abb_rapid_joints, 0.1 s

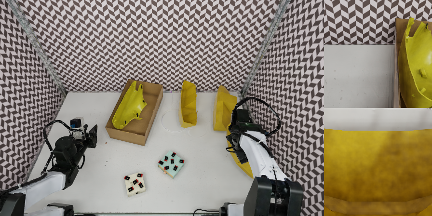R joints -9 77 57 -55 19 62, 263 -397 132, 19 -36 -91, -95 -31 -8, 80. L joints -7 68 16 43 1 -3, 355 264 173, 98 -12 -17, -11 -99 6, 44. Camera -117 -60 870, 64 1 -77, 0 -100 0
T_ROB_R: MoveAbsJ [-8.6,77.3,57.2,-54.5,18.7,61.9], vmax, fine, tool0;
T_ROB_R: g_MoveTo 80.2;
T_ROB_L: MoveAbsJ [-6.6,67.7,15.6,43.0,0.6,-2.7], vmax, fine, tool0;
T_ROB_L: g_MoveTo 44.3;

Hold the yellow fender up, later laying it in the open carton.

T_ROB_R: MoveAbsJ [-1.1,70.3,54.2,-52.4,25.2,61.9], vmax, fine, tool0;
T_ROB_R: g_MoveTo 39.4;
T_ROB_L: MoveAbsJ [-9.8,62.2,21.6,28.1,7.1,-1.9], vmax, fine, tool0;
